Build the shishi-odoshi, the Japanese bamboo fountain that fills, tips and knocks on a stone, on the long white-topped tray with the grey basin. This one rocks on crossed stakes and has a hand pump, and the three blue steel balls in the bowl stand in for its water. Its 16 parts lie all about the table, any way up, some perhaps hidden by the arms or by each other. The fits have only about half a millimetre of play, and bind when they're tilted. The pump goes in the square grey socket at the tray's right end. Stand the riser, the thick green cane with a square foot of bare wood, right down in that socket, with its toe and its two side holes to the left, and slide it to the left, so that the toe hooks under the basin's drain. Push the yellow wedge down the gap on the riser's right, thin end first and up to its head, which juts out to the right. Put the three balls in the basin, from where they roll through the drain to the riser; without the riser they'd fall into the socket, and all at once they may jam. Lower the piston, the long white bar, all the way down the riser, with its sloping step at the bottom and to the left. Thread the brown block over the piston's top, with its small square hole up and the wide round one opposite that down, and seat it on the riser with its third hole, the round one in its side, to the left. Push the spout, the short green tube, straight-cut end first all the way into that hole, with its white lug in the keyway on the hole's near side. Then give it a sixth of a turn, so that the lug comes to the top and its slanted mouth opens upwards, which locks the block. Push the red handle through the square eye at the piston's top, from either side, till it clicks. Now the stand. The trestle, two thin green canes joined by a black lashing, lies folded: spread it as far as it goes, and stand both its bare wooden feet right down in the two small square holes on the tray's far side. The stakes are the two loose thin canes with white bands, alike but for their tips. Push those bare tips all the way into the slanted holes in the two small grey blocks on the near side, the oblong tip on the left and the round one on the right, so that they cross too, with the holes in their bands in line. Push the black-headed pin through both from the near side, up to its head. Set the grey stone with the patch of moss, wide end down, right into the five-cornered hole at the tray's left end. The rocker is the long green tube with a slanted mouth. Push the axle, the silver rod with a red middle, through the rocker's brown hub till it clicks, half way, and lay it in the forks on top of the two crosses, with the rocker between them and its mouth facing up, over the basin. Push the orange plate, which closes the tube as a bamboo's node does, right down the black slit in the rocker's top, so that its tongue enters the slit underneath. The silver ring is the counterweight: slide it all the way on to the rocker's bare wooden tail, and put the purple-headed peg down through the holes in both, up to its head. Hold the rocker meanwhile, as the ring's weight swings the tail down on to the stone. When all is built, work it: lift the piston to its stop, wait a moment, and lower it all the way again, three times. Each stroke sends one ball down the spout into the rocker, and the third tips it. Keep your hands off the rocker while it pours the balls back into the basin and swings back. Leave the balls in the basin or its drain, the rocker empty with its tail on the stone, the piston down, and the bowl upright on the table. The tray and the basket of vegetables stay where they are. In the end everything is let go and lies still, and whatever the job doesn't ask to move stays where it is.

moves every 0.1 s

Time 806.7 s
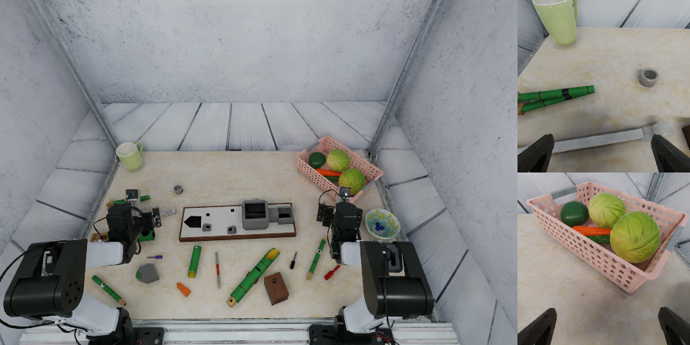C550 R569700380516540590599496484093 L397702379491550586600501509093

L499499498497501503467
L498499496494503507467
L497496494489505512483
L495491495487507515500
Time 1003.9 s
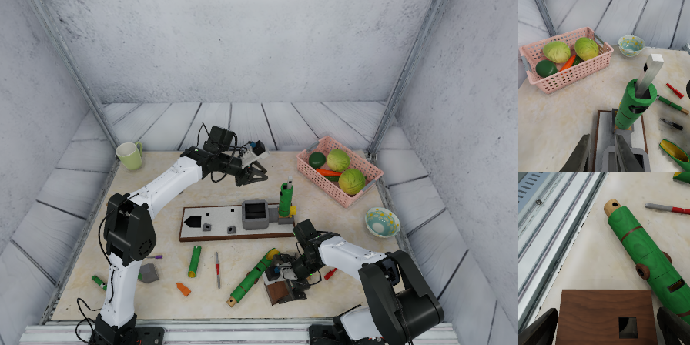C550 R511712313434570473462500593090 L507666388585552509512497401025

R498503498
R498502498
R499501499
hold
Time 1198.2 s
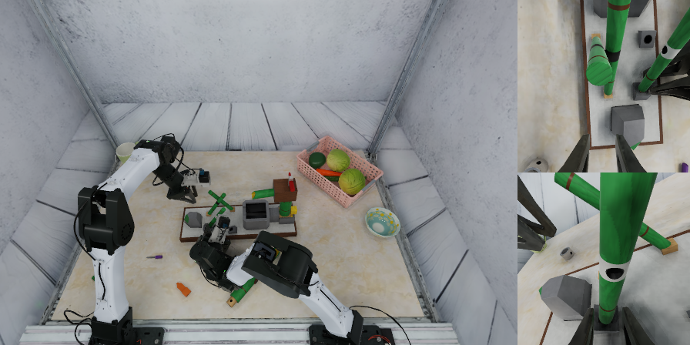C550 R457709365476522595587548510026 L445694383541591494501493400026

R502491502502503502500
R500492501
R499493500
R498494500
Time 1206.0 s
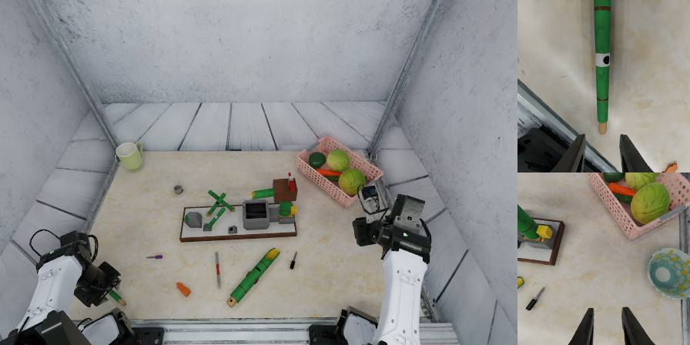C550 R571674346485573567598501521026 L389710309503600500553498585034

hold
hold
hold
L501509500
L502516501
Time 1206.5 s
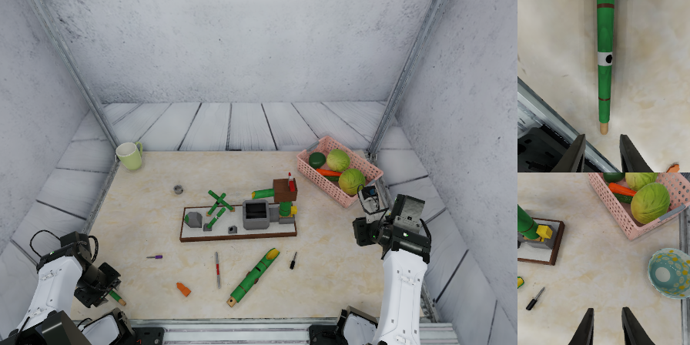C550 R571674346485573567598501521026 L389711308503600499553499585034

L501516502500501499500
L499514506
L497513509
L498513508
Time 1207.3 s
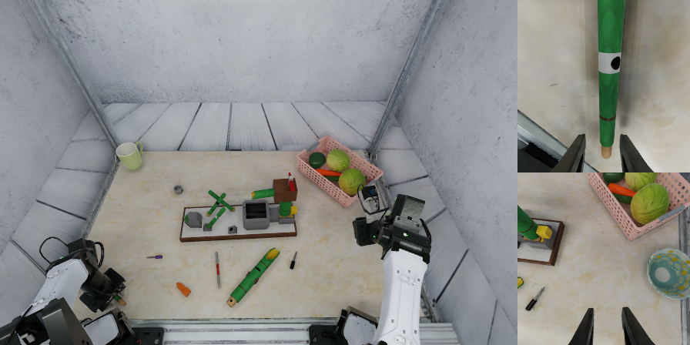C550 R571673346485573567598501521026 L390719307504600498553500585034

L499508506
L499508506
L499506506
L499503506
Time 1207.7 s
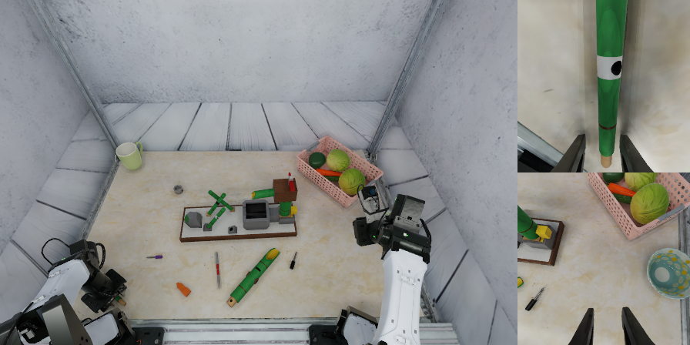C550 R571673346485573567598501521026 L390720308504600498553500585034

L499502506
L500501505
L500501504
L500501504
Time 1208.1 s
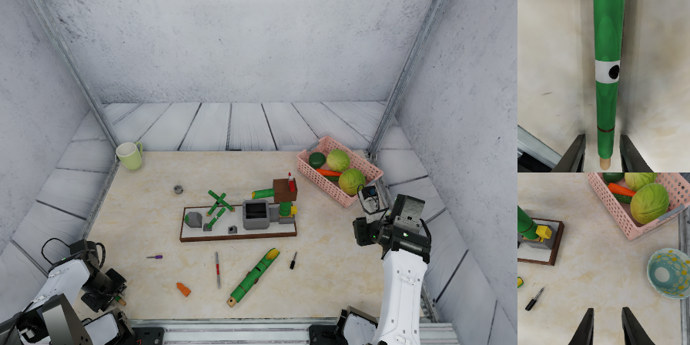C550 R571673346485573567598501521026 L389721308503600499553499585034

L500501503
L501501503
L501501503
L500501502
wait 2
L500501501500500500466
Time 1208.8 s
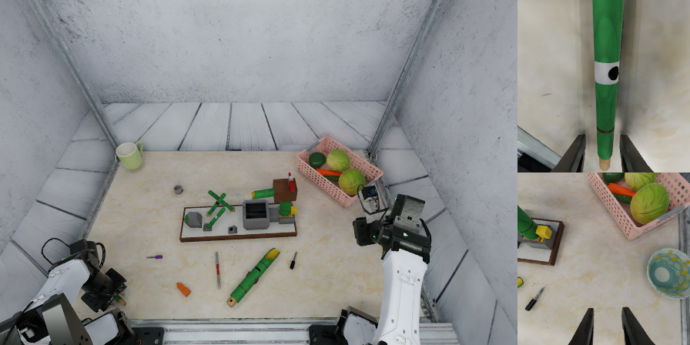C550 R571673346485573567598501521026 L389721308503600499553499585024

L500501501500500500466
L501500500500500500487
L501499500500500500488
L501500500500501500488
L501500500500501500488
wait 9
R487497500498497502509 L501491501
R474495500497494504509 L501483501
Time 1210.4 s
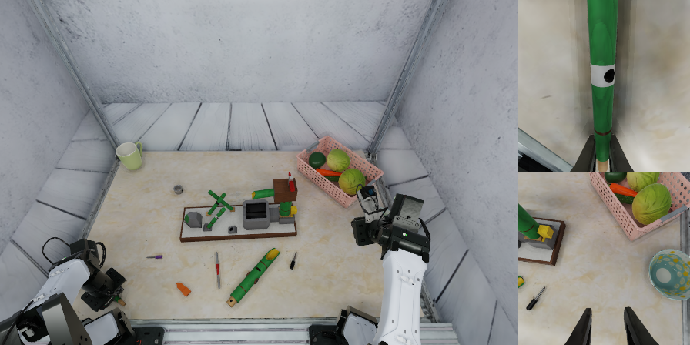C550 R569673346483573566597501524032 L389720309502600499553500585013

R462492500495491505505 L501477505501502501490
R459490498493491506500 L501473511503504502490
R463492497493493506500 L501476511502505502490
R464493496491494506500 L504482515503507502490
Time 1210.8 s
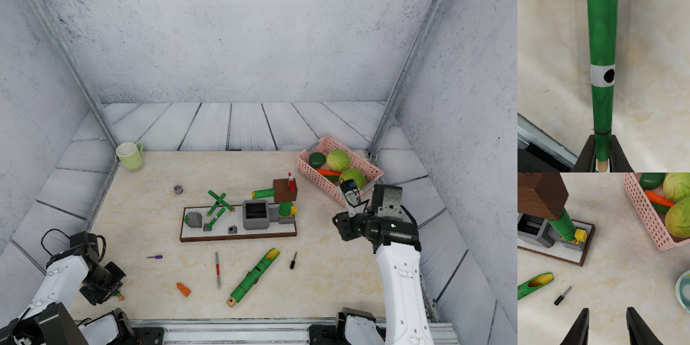C550 R556670347471575560593506537034 L390714312501600502558498581013

R462494495491494505500 L505486521504509503490
R461493496490494505500 L505488526505510503490
R461493496491494504500 L504489534507510504490
R462493496490495504500 L503489542510509505490
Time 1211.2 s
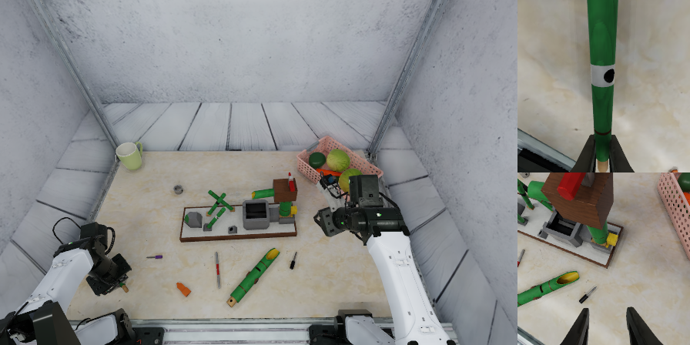C550 R541667347461577550587513547034 L393713319500600505569497572013

R462493496490495503500 L503490545512510506490
R463492496490496502500 L503489550513508506490
R463492497490496502500 L503489552514507506490
R463493496491496501500 L503488555515507506490
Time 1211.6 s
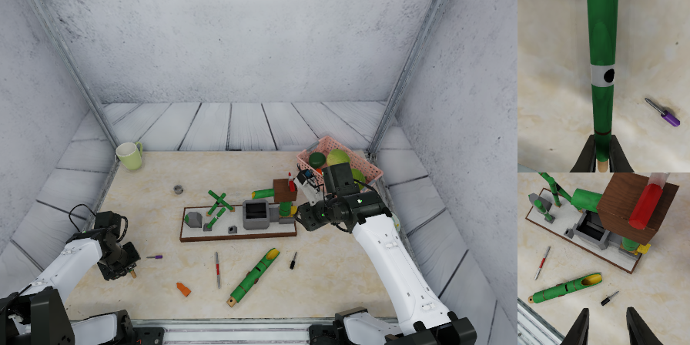C550 R527664347455580540582519555034 L397712331498599512578494563013

R463493497491497501500 L503487557516505506490
R463494497490498500500 L503487558517504505490
R464493498490498499500 L504487559517504505490
R463493498491499499500 L507486552517504505490
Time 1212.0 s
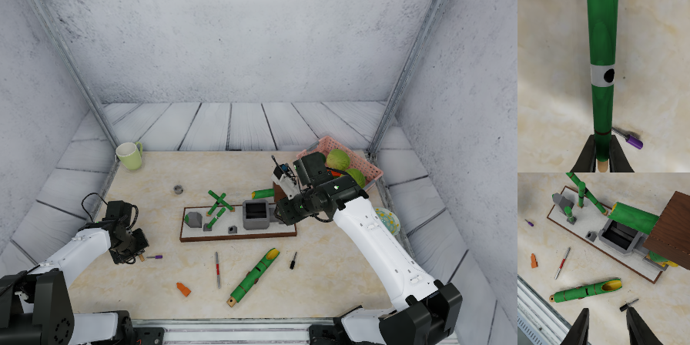C550 R513662347452582530577524559034 L400711345496597524583490555013

R463493497491500498500 L511484547517505505490
R465494496491500498500 L513483541517505505490
R465494498491501497500 L518481532517507505490
R465495498491502497500 L523481523517509505490
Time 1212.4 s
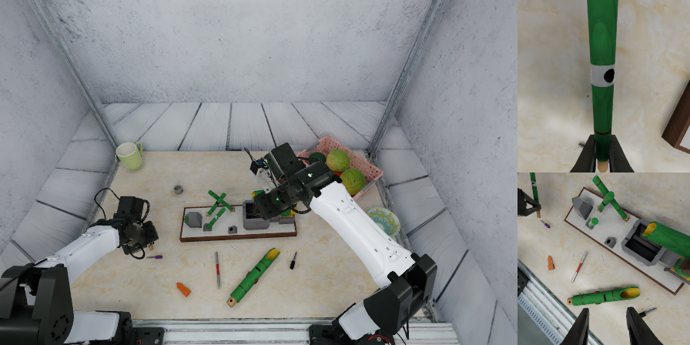C550 R500659347451584524575527561034 L405710352496594534587487547013

R469496497491502497500 L523481516515509504490
R472497497492503496500 L527481507516510504490
R476498497492503496500 L530480503517511504490
R483499497493503496500 L525483502515509503490
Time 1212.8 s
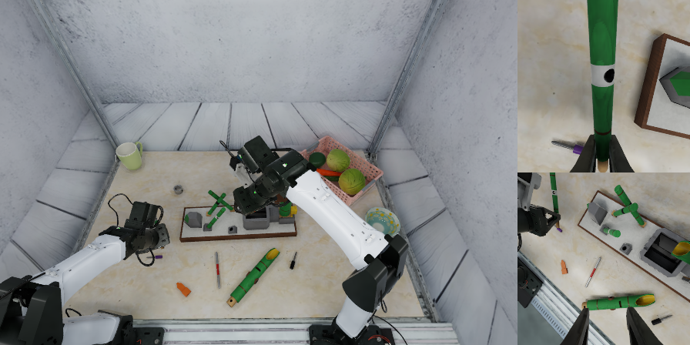C550 R486656348451586518574529560034 L418706353500589546595485529013

R494503497494503496500 L526481502515509502490
R504505497495504496500 L529480503516510502490
R506505497497503497500 L526482503515509501490
R505503498498502498500 L530481502515510500490
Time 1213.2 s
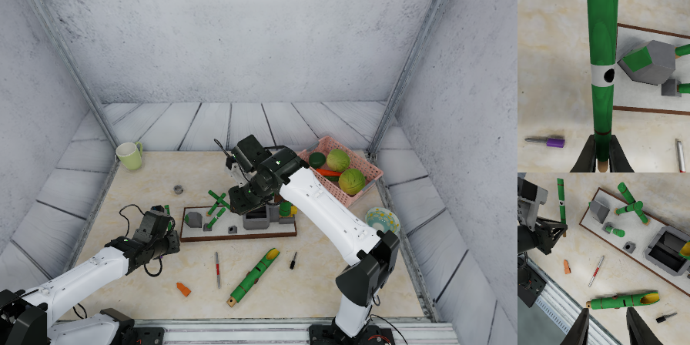C550 R485656347453587516575530558034 L428704350506584554598485513013

R504503498498502498500 L531480503516510499490
R504503498498502498500 L529481503515509499490
R504503499 L531479502516509498490
R503502499 L533478502517509497490
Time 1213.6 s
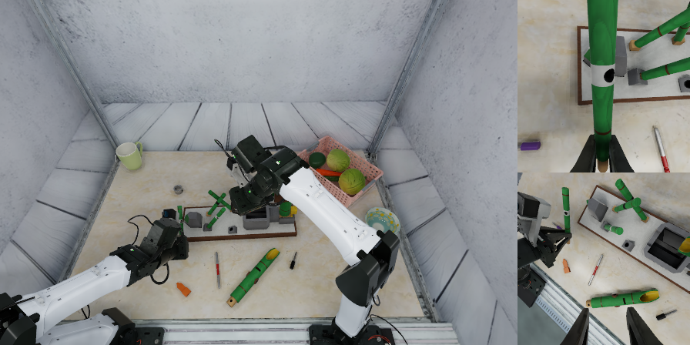C550 R486656347454587516577530557034 L439701347514578561599484497013

L533478502517508496490
L535477502517508494490
L536475503517507493490
L538474502517507492490
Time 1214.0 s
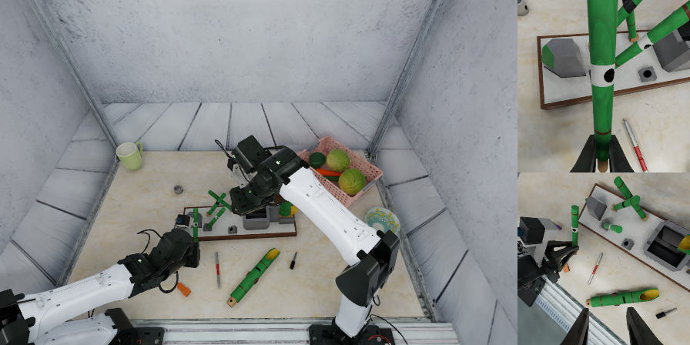C550 R486657347455588515577530557034 L451699344525571566597483481013

L540473502517507491490
L541475502516506490490
L542476501515506490490
L542475501515505489490
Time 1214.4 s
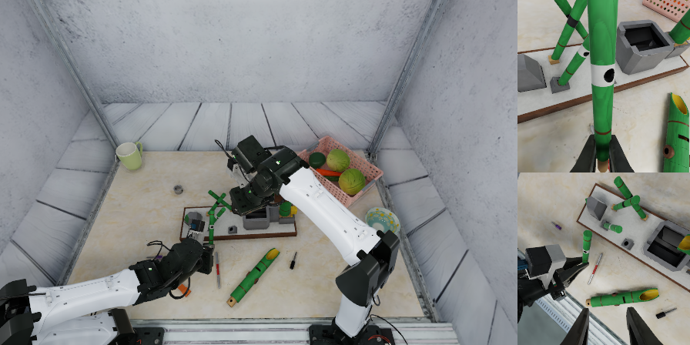C550 R486657347455588515577530557034 L464695341537562569593481468013

L539474501514503488490
L534474503513502488490
L529475504512501489490
L520477506510499490490
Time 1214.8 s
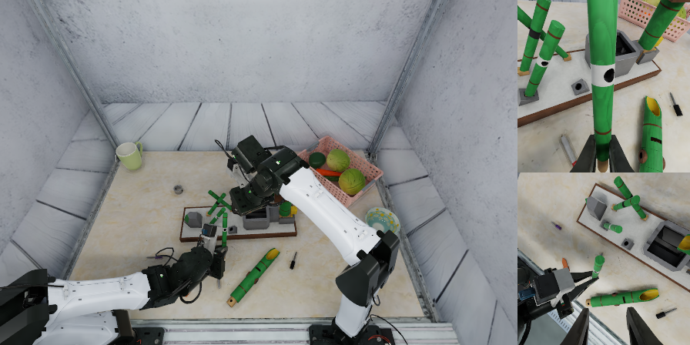C550 R486657347455588515577530557034 L474693339545554571589479460013

L518477506509499490490
L516478506508498491490
L516480505507499492490
L515481505506499493490
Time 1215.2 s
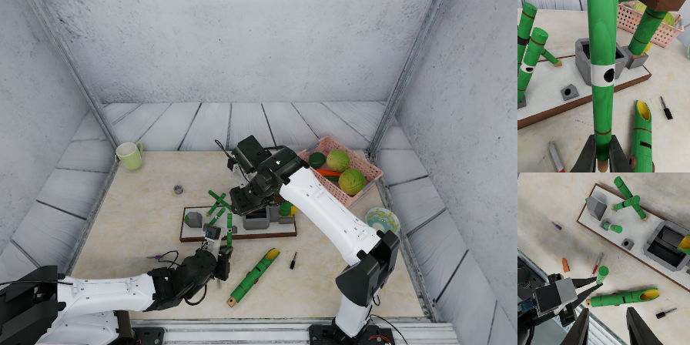C550 R486657347455588515577530557034 L478692338547550573588478458013

L514479506506499492490
L515478506506499492490
L516477505506499492490
L515477505506499492490
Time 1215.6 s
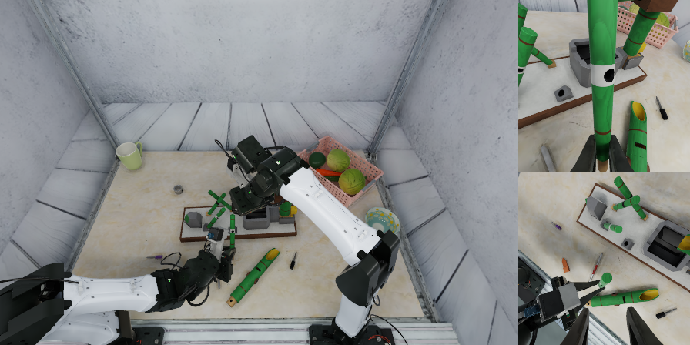C550 R486657347455588515577530557034 L480692337549548573587477456013

L512478507506498492490
L510478508505498492490
L508479508505498493490
L507480507504498494490
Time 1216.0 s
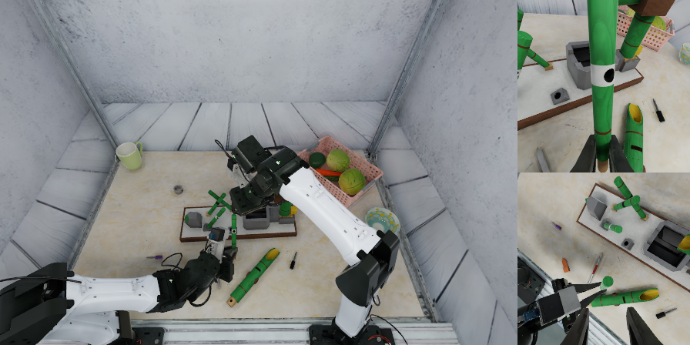C550 R486657347455588515577530557034 L481692337550547573587476456013

L507480507504498494490
L507481507504498494490
L506483506504498495490
L504489504503499496490
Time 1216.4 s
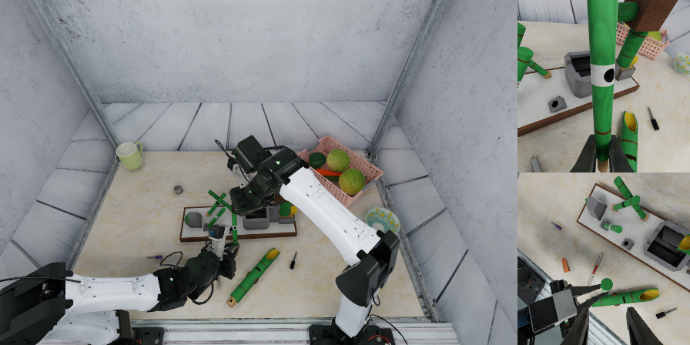C550 R486657347455588515577530557034 L483688339551543575586474456013

L501495502
hold
hold
L499502500
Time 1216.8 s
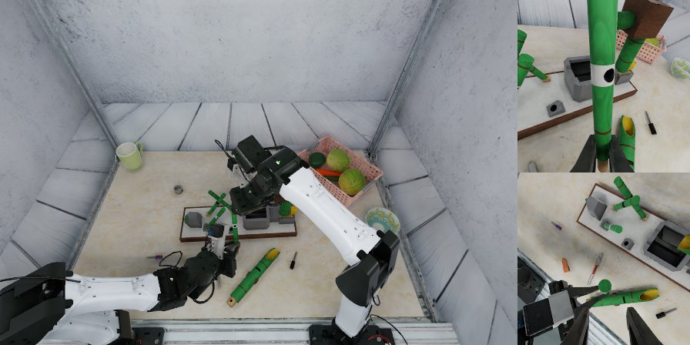C550 R486657347455588515577530557034 L483686339551540576586473457013

L499502500
L499502500
L499502500
L499502500
L499502499
L500502499
L500502499
R496506502501497501500 L499502499
R492511503502494501500 L499502499
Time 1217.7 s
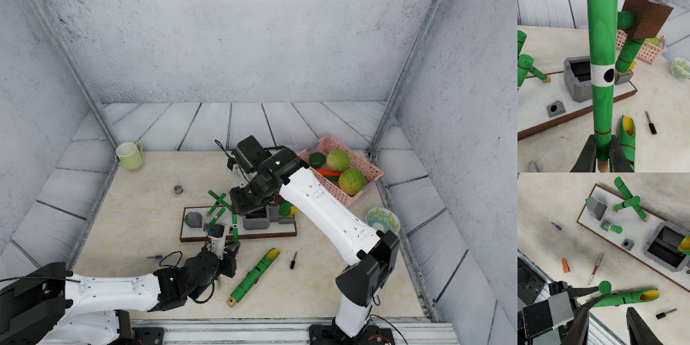C550 R486657347455588515577530557034 L483686339551540576586473456013

R492511503501494501500 L499502500
R491509502501495502500 L499502500
R490509502501496502500 L500502499
R491511501501496502500 L500502499
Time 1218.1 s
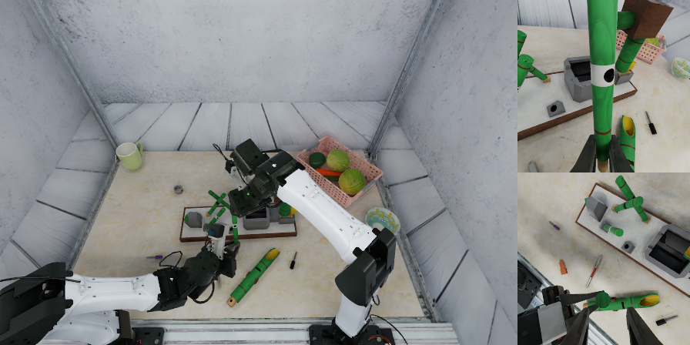C550 R484661348454588515576529558034 L483686339551540576586473456013

R491510501501496502500 L500502499
R490508500501496502500 L499502500
R490507500501496502500 L499502499
R490507499500497502500
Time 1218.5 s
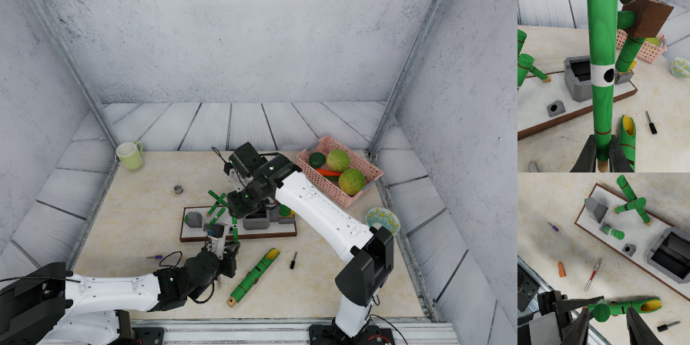C550 R483663349454587516575529559034 L483687339551541576586473456013

R491508499500497501500
R493506498
R494505498
R496503498
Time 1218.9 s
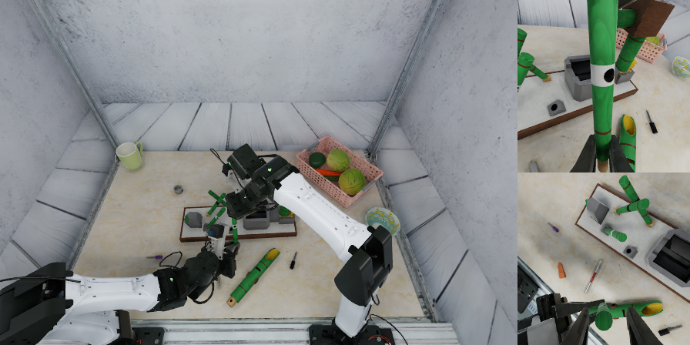C550 R482664349453587516574529560034 L483687339551541576586474456013

R496503498
R496503498
R496503498
R497503497
R498502497
